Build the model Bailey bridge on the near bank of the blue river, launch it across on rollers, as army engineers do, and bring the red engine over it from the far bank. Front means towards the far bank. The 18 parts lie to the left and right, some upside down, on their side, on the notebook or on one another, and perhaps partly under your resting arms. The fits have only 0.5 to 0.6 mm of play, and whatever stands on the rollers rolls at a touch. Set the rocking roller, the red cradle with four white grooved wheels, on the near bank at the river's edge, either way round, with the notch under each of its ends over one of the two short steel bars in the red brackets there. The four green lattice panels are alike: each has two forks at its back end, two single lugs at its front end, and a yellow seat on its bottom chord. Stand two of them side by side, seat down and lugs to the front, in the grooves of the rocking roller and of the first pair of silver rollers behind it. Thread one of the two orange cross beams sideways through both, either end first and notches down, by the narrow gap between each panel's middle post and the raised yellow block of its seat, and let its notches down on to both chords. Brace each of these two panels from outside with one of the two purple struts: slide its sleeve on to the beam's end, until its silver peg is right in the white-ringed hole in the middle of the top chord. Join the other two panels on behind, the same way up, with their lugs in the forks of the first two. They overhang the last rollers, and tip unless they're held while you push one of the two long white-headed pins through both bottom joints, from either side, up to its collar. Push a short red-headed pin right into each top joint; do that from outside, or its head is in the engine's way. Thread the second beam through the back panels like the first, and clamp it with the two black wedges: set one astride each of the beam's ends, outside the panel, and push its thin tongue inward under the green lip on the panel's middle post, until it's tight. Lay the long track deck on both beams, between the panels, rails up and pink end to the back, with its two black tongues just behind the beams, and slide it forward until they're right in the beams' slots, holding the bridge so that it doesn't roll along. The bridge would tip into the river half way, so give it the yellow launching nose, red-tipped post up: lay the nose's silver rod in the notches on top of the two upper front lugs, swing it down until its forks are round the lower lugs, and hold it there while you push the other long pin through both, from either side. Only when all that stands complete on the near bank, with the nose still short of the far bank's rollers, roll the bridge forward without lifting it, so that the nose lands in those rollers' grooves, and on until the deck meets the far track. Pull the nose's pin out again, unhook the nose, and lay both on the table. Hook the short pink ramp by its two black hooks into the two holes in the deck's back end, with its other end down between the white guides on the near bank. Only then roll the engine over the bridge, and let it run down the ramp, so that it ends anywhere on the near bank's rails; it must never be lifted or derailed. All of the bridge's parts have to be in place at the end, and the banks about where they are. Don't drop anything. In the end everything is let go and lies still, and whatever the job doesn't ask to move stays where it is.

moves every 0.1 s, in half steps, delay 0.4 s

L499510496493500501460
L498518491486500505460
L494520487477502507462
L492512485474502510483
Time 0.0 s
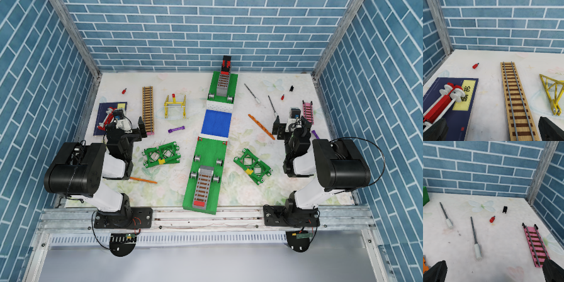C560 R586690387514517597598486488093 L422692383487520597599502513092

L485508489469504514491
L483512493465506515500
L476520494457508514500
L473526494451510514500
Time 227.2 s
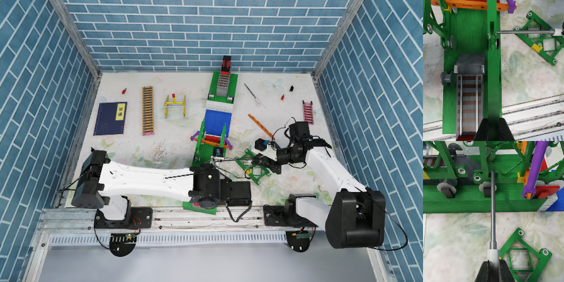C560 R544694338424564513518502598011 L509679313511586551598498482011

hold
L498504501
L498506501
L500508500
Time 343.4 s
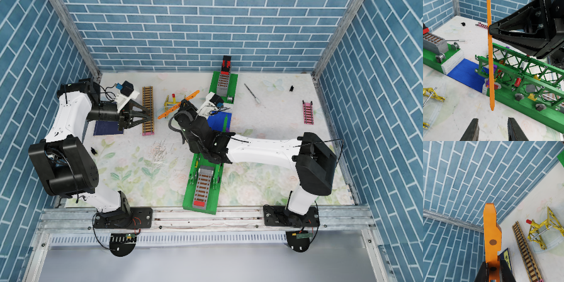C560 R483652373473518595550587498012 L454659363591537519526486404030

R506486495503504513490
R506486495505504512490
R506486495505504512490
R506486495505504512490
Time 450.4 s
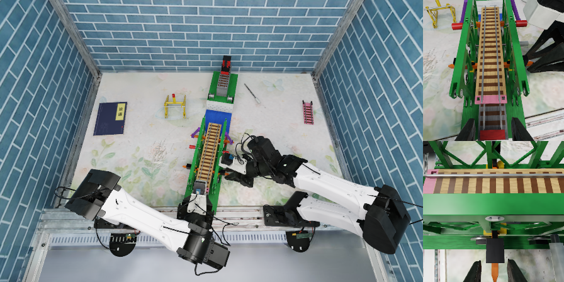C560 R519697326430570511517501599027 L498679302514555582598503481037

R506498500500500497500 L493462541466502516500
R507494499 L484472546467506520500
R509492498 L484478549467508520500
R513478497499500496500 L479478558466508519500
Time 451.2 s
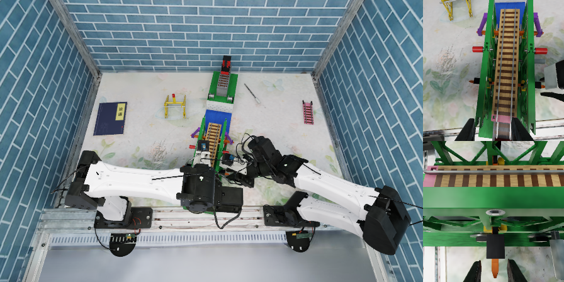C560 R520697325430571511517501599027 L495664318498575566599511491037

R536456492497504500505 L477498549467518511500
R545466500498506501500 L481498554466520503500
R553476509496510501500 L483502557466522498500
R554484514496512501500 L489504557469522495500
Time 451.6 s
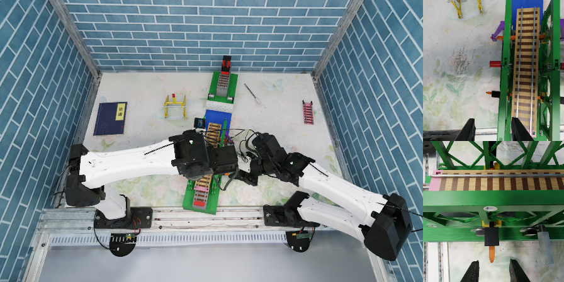C560 R523692326431571513519500598033 L489662330489583555597520489037

R552484523500514503500 L500506564472524490500
R550480536502516506500 L510508569476526484500
R552480547505520506500 L515512578476526481500
R547482554505518506500 L516520585479526479500
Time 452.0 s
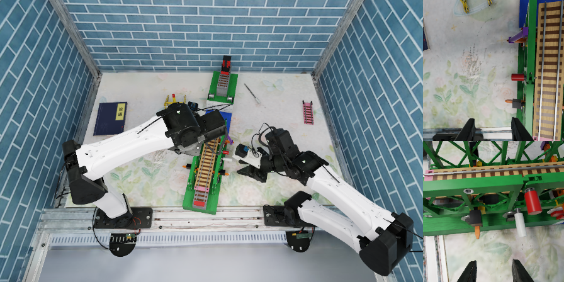C560 R531687329432571520528500596036 L480663341484589542596524485037

R543484558505518506500 L521522588482528476500
R542488564505518506500 L521522591485528473500
R524486546505510506500 L530512567490526477500
R522484553510512505500 L529514570496526474500
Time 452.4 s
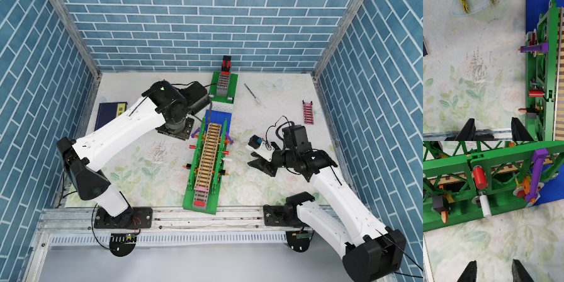C560 R541686337435569531542498591036 L475663352488594532596519478037

R524484561510514505500 L525514577498526473500
R535484576510520505500 L521518594498526470500
R526482563508516503500 L520514581502520475500
R524482564510516505500 L524516580503522473500
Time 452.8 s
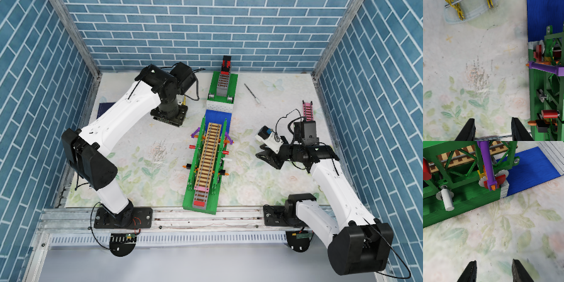C560 R549688346439570538553500585036 L471667363495597523595512471037

R526482570510518505500 L524514582508526472500
R536488583507524505500 L520518599509526468500
R525488565507520505500 L518514588509520474500
R525486568508520503500 L520514589513522473500
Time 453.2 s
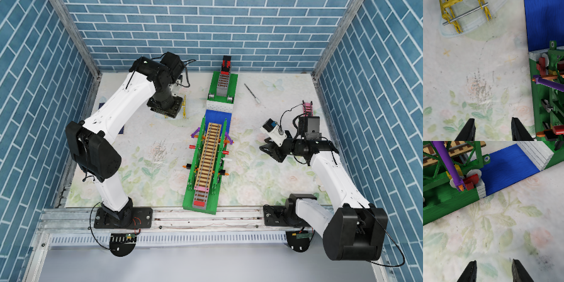C560 R554689354443569544561499579036 L468670373503598520594504465037

R529488576508522503500 L523512594518526471500
R537494588505526503500 L520516605519528467500
R529492570504522502500 L518512591518522471500
R529490573507522502500 L518514593522524473500
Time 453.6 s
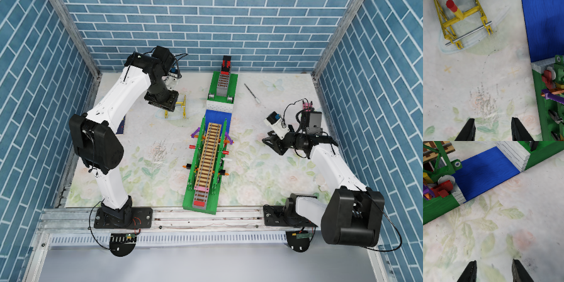C560 R558690363446568550568499574036 L465673382512597519591497460037

R530490580507524502500 L520514596526526472500
R536498593505528503500 L518518609532528470500
R537500600504528502500 L512522611536526471500
R537500603507528502500 L510522608537526473500
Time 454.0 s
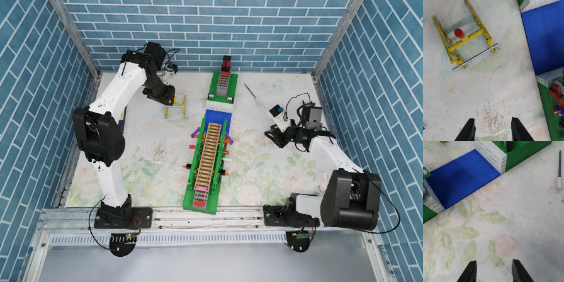C560 R562692372450567555574500567036 L463677392521596521588491453037

R534496600507526502500 L516520595537526476500
R532500600507526502500 L521522582534526478500
R527504601505524503500 L522524571533526480500
R522504595504520502500 L521520561531522481500
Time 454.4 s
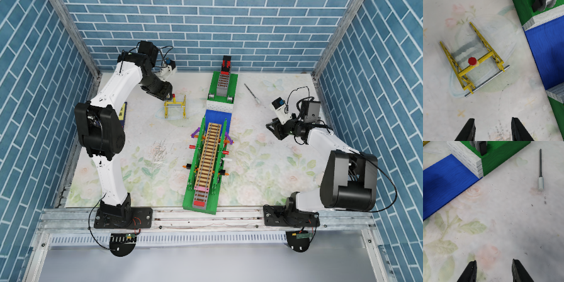C560 R566695383456567559580500559036 L461681403530591528583489446037

R516508595504516502500 L519516549525520483500
R513510597504514502500 L521514540522516486500
R511510591504512502500 L522508534519514486500
R505514591503508500500 L522506528515512487500
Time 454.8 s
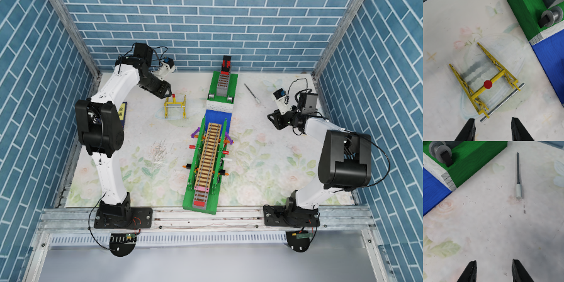C560 R570698396462567564586501551036 L460685411537586535578491438037

R497516588503506500500 L521496527514512488500
R490514580 L519490528514510488500
R483516568 L518492527514510488500
R479516555 L518492527512508489500
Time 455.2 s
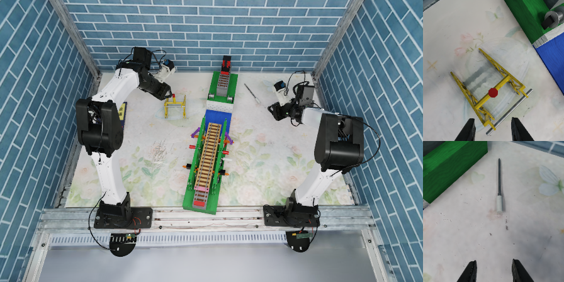C560 R573701410465567566589501546036 L460689413540584537576493435037

R478514551 L515494524509508489500
R482510543 L512498516506506492500
R482510534 L508496512506504495500
R482508529 L505490509
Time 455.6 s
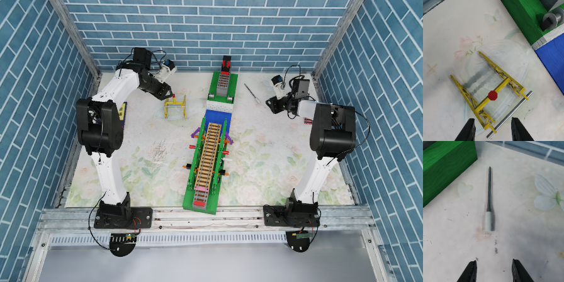C560 R572704420466566566589500546036 L460689414541582539574494434037

R480508526 L502490506
R479508524 L501494502
R483508523 L499496498
R483508520 L499496498
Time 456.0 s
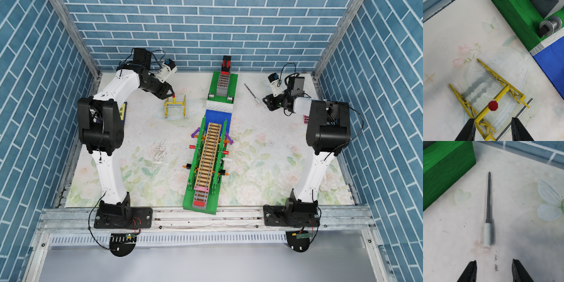C560 R570706425466566567589500546036 L462689416546580540572493431037

R483508520 L499496498
R486506517 L499496498
R488504516 L499496498
R493502517 L499496498
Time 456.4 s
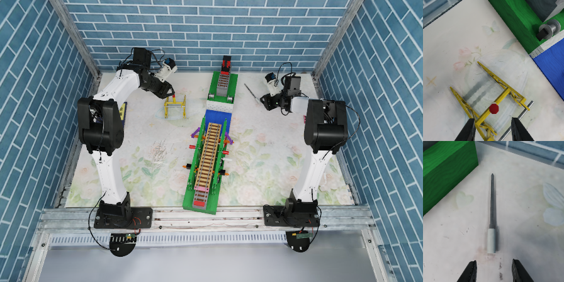C560 R567707426466566566589500546036 L462689417546579540572493431037

R495500515 L499496498
R495502515
R493502514
R495502512
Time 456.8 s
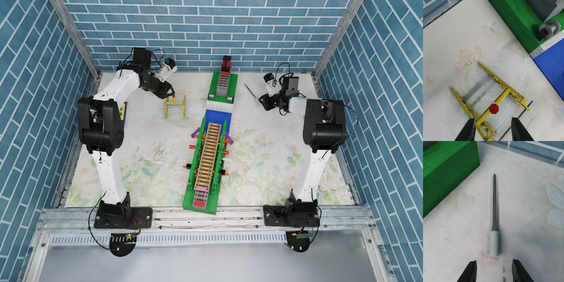C560 R566708427466566566589500546036 L462689417546579540572493431037

R495500507
R498500504
hold
hold
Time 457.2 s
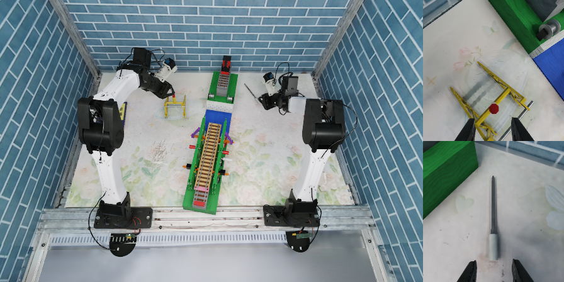C560 R566708428466566567589500545036 L462689417546579540572493431037

hold
hold
R498504504 L504502505
R497508508501498502500 L509504508504500502500
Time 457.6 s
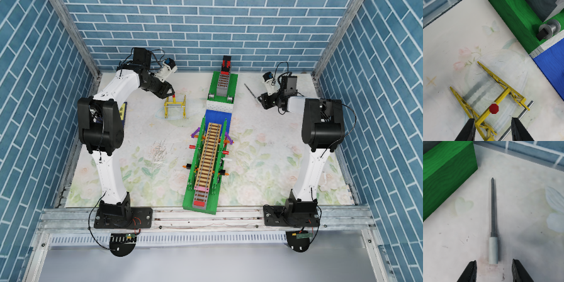C560 R565708429467566568590500544036 L462689417546579540572493431037

R494520511 L511516509
R492530512 L513528512
R491524508 L512530508504500499500
R491520508 L514540504
R492512509 L513544502
R494510511 L512540505
R497514508 L514540504
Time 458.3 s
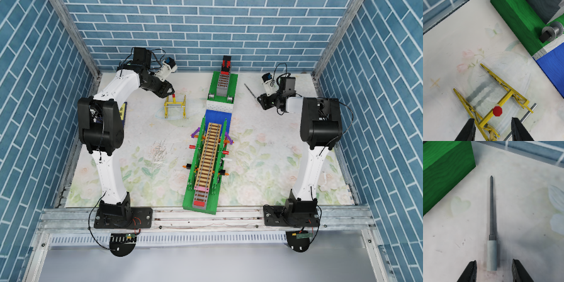C560 R565712430467566567590500544036 L462689418546578543572495431037

R497516505 L513544502
R497512505 L511546501493500501500
R497510505 L510548499492500499500
R495508507 L510552499492500499500
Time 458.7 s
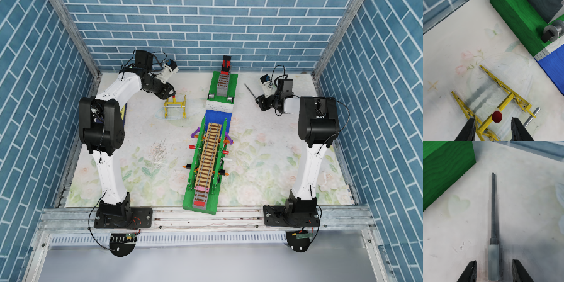C560 R564715431466566567589500545036 L463691418546577544572497431037

R495506504 L510552499492500499500
R497506503498500501500 L511554498492500499500
R499504498 L510552496490500501500
L509552495490500501500
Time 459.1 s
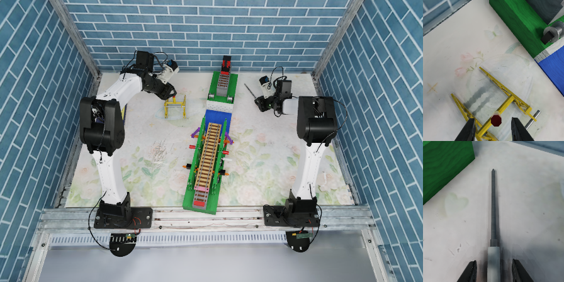C560 R564718432466566567589500545036 L464691419546577544572497430037

R500504497 L509552495490498501500
R500504497 L506550495490498501500
R500504497 L506544495490498501500
R500504497 L502528496494500500500
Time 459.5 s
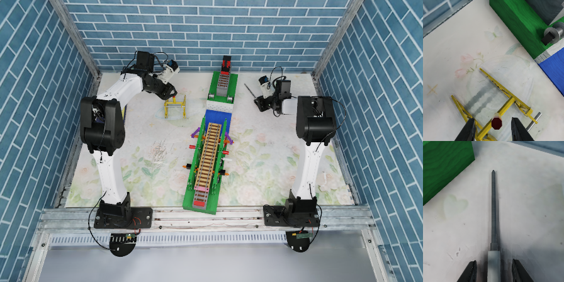C560 R563718433466565568589501545036 L464692419546577545572498430037

R500504497 L500508500
R500504497
R500504497 L500494503
L500494500
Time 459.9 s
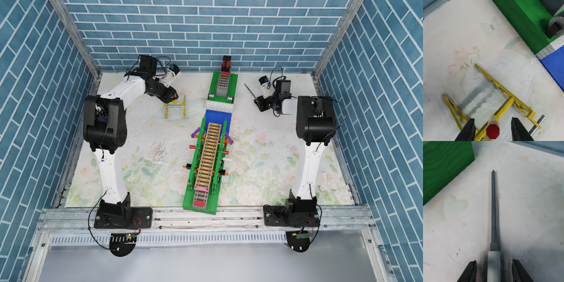C560 R563718433466565568589501545036 L465698418546579541572495431037

L500494500
L500496500
L500496500
L500496500
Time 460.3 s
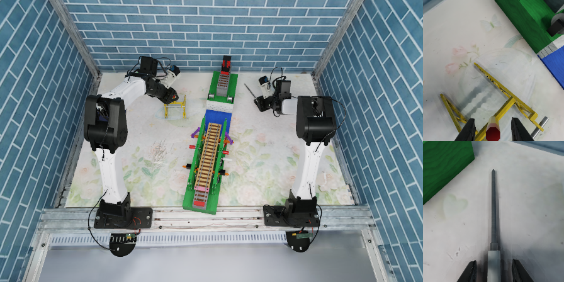C560 R563718433466565568589501545036 L465699419546579541572495431037

L500496500
L500496500
L500496500
R500500500500500500464 L500496500500500500463
R500500500500500500464 L502496499500500500463
R500498500500500500486 L502496499500500500485
R500500500500500500489 L500496500500500500489
R500500500500500500489 L500496500500500500489
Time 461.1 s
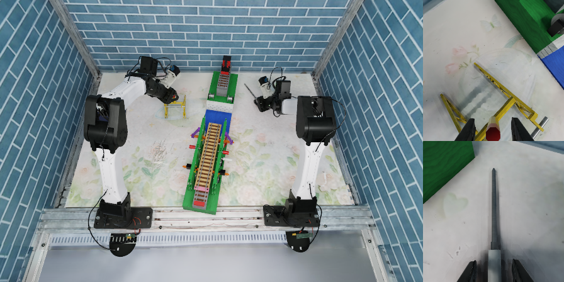C560 R563719433466566567589501545025 L465699419546579541572495431026

R500498500500500500489 L500496500500500500489
L500496500
hold
hold
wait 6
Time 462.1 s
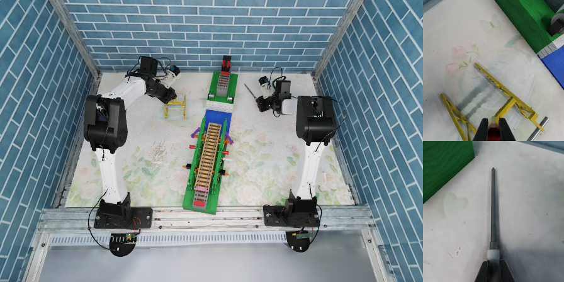C560 R563719433466566567589501545012 L465699418546579541572495431012

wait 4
R503494495 L496490495498500501490
R506488489497500500490 L489482491496500501490
R510468481 L488460489
R509448474496498498490 L488440486
R511438455495492497490 L498418486504502502490
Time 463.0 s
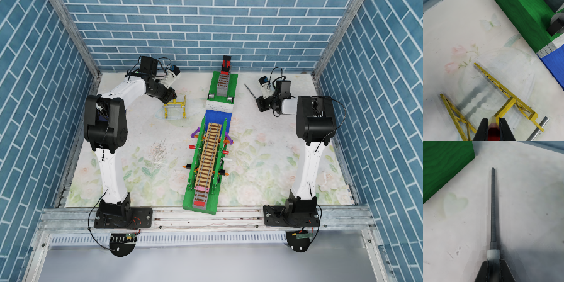C560 R563719433466566567589501545012 L465699418546579541572494431012

R518430442498486494490 L507404483508504503490
R517446453500488494490 L509424486507504502490
R517460440499482493490 L518430484508504503490
R513472427495478491490 L534438478508506506490
